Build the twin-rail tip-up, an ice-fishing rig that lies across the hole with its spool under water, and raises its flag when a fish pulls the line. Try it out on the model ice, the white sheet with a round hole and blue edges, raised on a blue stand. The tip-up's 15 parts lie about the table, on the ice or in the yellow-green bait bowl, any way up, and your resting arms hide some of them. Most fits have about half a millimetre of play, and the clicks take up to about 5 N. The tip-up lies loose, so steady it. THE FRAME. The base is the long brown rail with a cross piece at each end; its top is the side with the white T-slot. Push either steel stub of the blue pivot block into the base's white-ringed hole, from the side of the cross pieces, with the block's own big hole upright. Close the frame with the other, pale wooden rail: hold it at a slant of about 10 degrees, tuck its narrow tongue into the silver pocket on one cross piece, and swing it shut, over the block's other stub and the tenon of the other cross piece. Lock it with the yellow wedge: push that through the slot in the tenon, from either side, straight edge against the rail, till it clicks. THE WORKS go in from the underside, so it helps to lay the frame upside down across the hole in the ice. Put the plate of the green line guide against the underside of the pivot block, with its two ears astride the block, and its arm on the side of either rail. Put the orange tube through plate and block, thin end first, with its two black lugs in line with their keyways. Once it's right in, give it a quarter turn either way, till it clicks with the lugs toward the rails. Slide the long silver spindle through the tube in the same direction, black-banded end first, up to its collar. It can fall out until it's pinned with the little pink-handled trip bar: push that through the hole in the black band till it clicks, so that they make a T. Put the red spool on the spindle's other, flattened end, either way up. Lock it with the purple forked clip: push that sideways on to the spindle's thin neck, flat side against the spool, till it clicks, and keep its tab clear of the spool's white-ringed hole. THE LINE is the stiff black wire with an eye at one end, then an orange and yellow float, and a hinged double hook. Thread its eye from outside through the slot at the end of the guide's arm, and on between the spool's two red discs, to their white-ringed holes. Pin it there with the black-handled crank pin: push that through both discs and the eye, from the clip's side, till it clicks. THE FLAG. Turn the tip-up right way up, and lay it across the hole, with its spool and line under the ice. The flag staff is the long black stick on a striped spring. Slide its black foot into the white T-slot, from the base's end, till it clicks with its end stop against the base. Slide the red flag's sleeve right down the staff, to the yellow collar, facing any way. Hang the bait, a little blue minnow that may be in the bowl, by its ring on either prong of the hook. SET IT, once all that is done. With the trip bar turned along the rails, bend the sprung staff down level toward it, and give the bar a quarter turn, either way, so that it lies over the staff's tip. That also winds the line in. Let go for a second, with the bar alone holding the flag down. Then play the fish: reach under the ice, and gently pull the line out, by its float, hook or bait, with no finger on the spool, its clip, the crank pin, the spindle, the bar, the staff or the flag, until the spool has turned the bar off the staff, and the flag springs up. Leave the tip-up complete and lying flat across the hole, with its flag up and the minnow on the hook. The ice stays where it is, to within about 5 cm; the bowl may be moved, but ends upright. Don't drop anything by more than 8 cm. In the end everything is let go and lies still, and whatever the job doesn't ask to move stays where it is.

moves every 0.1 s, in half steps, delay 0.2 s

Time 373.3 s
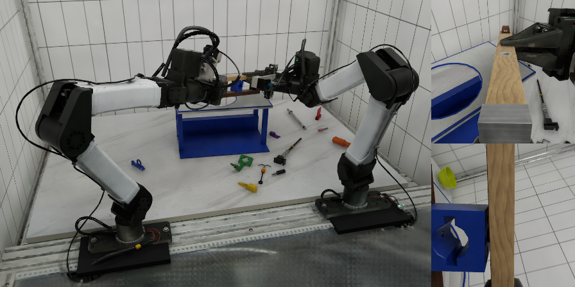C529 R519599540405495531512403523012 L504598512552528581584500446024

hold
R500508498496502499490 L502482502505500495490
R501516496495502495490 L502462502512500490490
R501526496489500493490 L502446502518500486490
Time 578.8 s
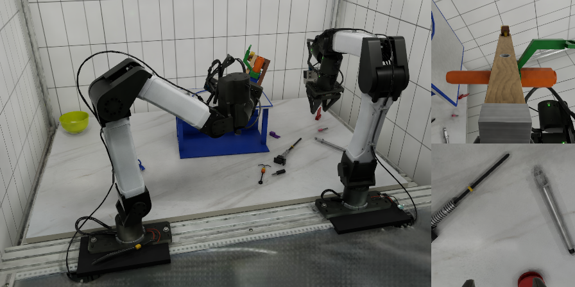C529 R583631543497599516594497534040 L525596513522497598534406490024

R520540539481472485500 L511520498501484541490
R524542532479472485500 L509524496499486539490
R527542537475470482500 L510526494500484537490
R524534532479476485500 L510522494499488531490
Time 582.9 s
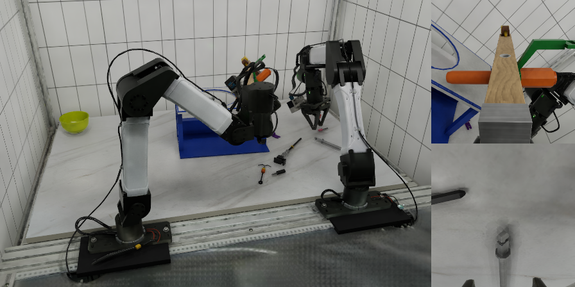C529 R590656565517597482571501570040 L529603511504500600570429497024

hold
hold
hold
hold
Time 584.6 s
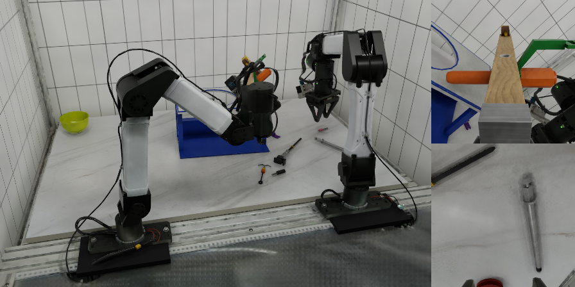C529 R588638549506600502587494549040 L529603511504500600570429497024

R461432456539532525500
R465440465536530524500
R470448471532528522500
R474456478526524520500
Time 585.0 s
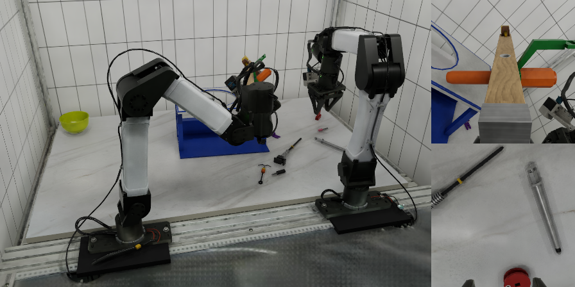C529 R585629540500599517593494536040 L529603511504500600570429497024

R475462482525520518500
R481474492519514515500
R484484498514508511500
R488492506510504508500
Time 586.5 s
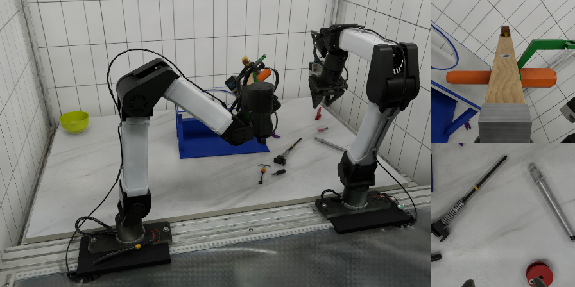C529 R581622535494595529598499522040 L529603511504500600570429497024

R497494503
R497496503
R497496503
R500496502
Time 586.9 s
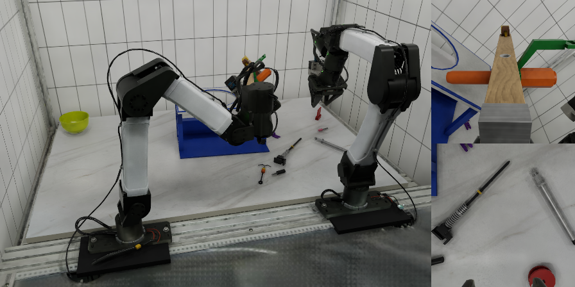C529 R581621535493595531598500522040 L529603511504500600570429497024

R500496502
R500496502
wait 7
R504512509495494497500
R506522520491490494500
R509538533484482490500
R513548544478478487500
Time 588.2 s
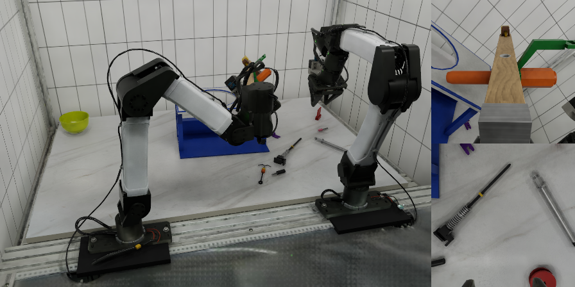C529 R580621536493595532597500523040 L529603511504500600570429497024

R516552555477472485500
R519550562477466483500
R522552564475464482500
R524556565473462482500
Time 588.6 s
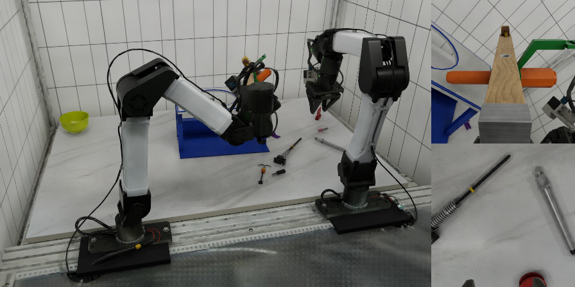C529 R582630541496598518595498531040 L529603511504500600570429497024

R528560559472460479500
R531562552468460478500
R526542528475470482500
R528538523475472484500
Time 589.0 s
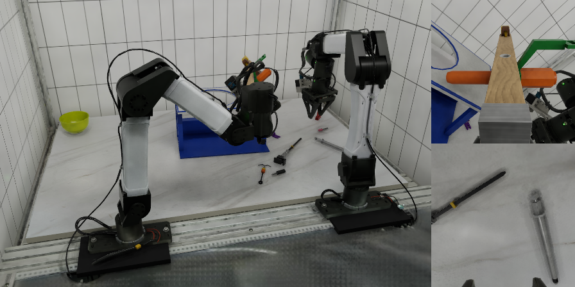C529 R584642555501600505587497549040 L529603511504500600570429497024

R527534516475474484500
R526534520475476484500
R526540514475480484500
R526534504474482486500
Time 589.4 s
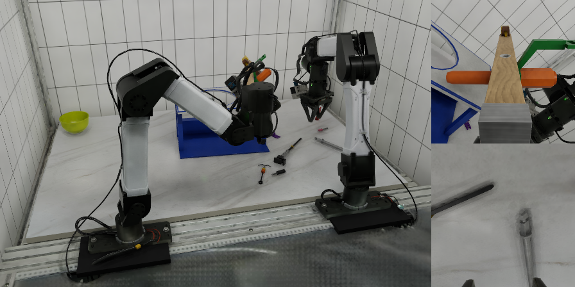C529 R586647561506600498580496559040 L529603511504500600570429497024

R524526501478484487500
R522520501480486489500
R521520497480488489500
R521518497480488489500
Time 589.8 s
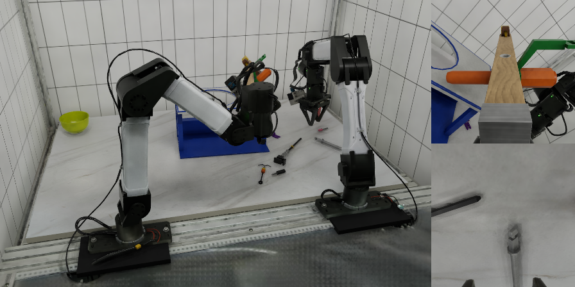C529 R587652564510599493576497565040 L529603511504500600570429497024

R520520494480488489500
R520520492480490489500
R519518490481490492500
R517514487483492492500
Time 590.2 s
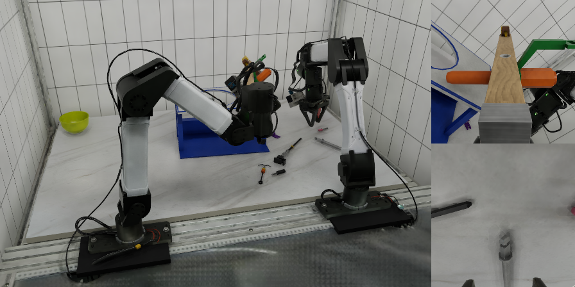C529 R588654566513599490574497568040 L529603511504500600570429497024

R516510485483494494500
R516506485485496495500
R514508485485498495500
R514508483485498495500
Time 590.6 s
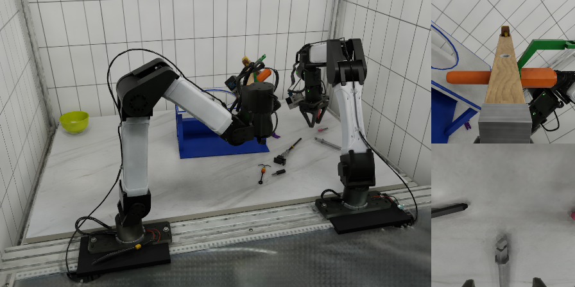C529 R588655567514598489572498569040 L529603511504500600570429497024

R514508483485498495500
R514508483487498495500
R514508483487498495500
R514510483487498495500
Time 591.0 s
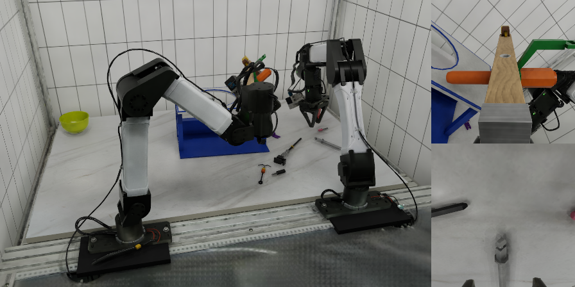C529 R589654567514598488572498569040 L529603511504500600570429497024

R514510483487498495500
R514510483487498495500
R514510483487498495500
R514510483487498495500
R512508484487498495500
R508506490491498496500
R503500495495498497500
R502496498
R500496500
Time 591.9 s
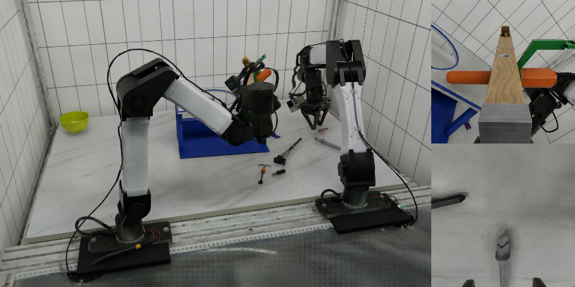C529 R590656565516597483572500570040 L529603511504500600570429497024

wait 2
R496486491503504503500
R492476482509508506500
R487460468516516510500
R484440464526522512500
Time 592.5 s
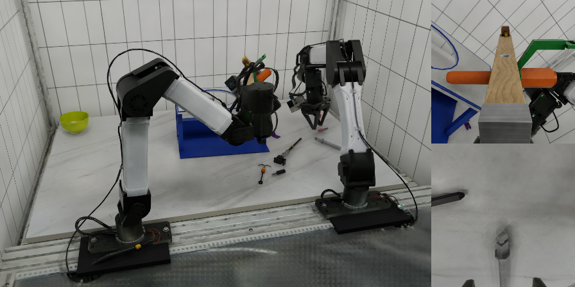C529 R590656564517597483572500570040 L529603511504500600570429497024

R475418464537528517500
R469412462541534519500
R466416458542536522500
R465422457540538523500
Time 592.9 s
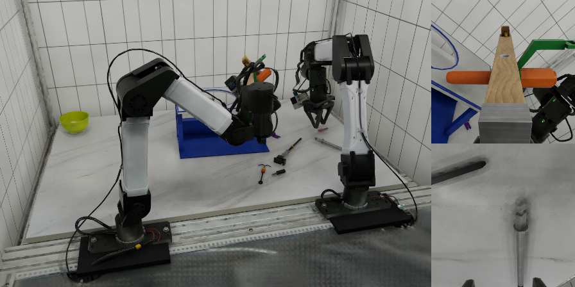C529 R590647555512599491578496562040 L529603511504500600570429497024

R465426457539538525500
R460426458539538525500
R461430456539536525500
R460430458537536525500
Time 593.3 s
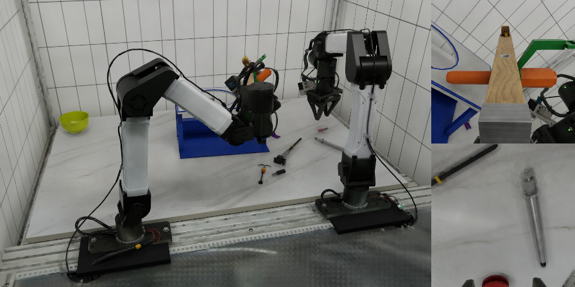C529 R587636546504600506588494546040 L529603511504500600570429497024

R465438463534532524500
R468444470532530523500
R470456477526526520500
R474462480524522520500
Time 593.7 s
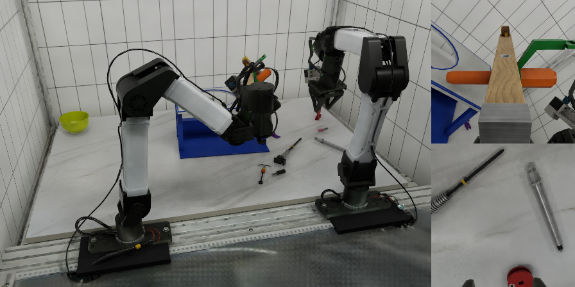C529 R584626538498598522595495532040 L529603511504500600570429497024

R477472493519516517500
R484484500514510511500
R484490507510506508500
R486492509508504508500
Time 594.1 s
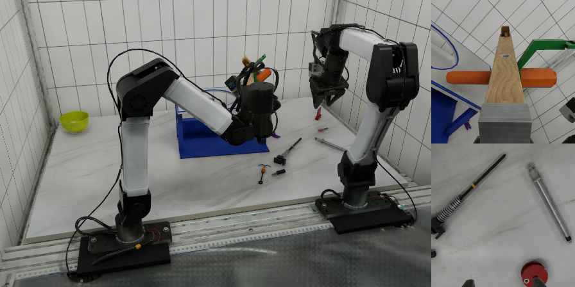C529 R582622535496596528597497524040 L529603511504500600570429497024

R486492509508502508500
R486492509508502508500
R488492510509502506500
R486492509509500506500
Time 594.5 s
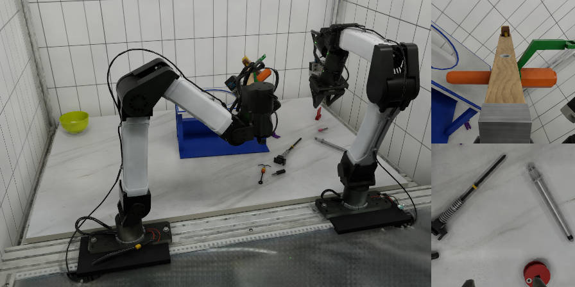C529 R582622535496596529597498522040 L529603511504500600570429497024

R486492509509500506500
R488492510509500506500
R488492510509500506500
R488492510509500506500
R488492510509500506500
R488492510509500506500
R488494508509500506500
R490494506507500506500
R493494503505500503500
R495494503
R496496501
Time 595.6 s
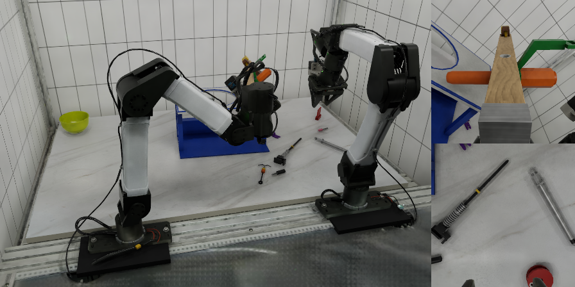C529 R581621536494595531597499522040 L529603511504500600570429497024

R498496502
R498496502
R498496502
R498496500
R498496500
R498496500
R502506511498496500500
R506518520495492497500
R509534533487484493500
R513544544482478490500
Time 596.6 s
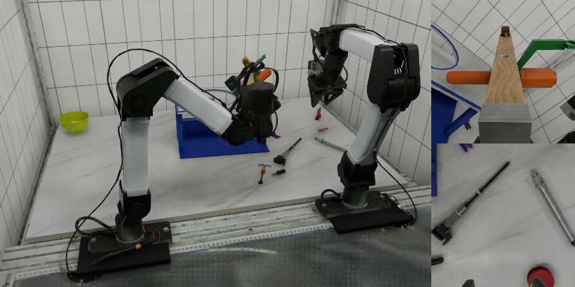C529 R580622536494595530597499523040 L529603511504500600570429497024

R518550555479472485500
R520548564479468485500
R522552566477464485500
R526556565475462482500
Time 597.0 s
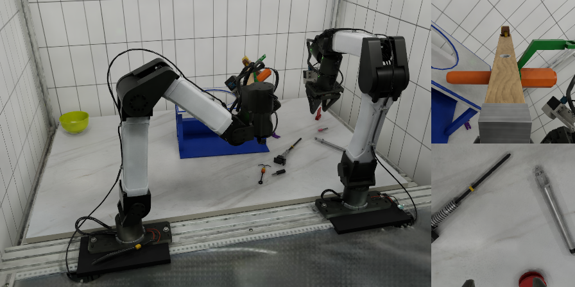C529 R582631543497599516594497534040 L529603511504500600570429497024

R530560560471460481500
R533560555470460479500
R530540531477472483500
R530536521477474485500
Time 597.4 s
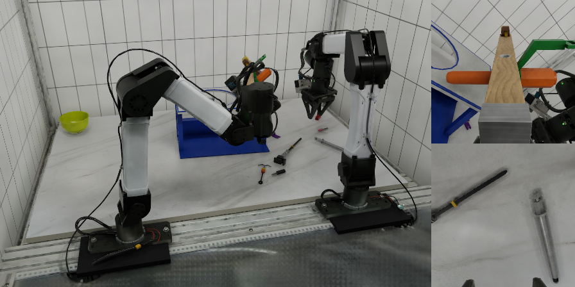C529 R584642555501600504587497550040 L529603511504500600570429497024

R531532517477476485500
R530532523476476486500
R529536515476480486500
R528532504476482486500
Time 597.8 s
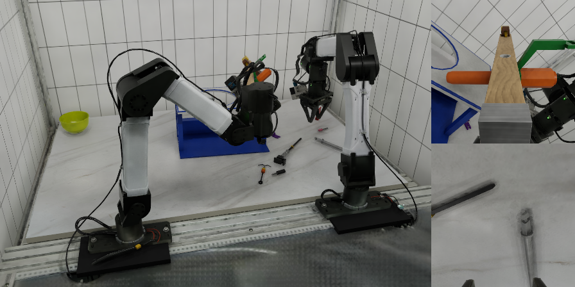C529 R585648561507600497580496559040 L529603511504500600570429497024

R526524502480484487500
R524520501482486490500
R522514495483490492500
R520512494483490492500
